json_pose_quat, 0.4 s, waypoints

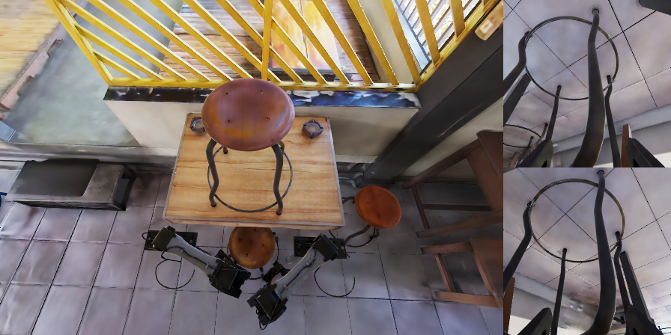R -89 -131 -324, 21 25 -94, -76 65 0, 67. L -41 103 -324, 23 -13 -97, 55 83 2, 67. Camera -119 -40 942, 46 3 -89, 4 -100 -1
{"right": {"position": [-0.089, -0.131, -0.324], "rotation": [0.150, -0.414, 0.895, 0.071], "gripper": 0.067}, "left": {"position": [-0.041, 0.103, -0.324], "rotation": [0.128, 0.288, 0.949, -0.028], "gripper": 0.067}}

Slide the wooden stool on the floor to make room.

{"right": {"position": [-0.089, -0.130, -0.324], "rotation": [0.152, -0.415, 0.894, 0.073], "gripper": 0.066}, "left": {"position": [-0.037, 0.107, -0.324], "rotation": [0.139, 0.288, 0.947, -0.020]}}
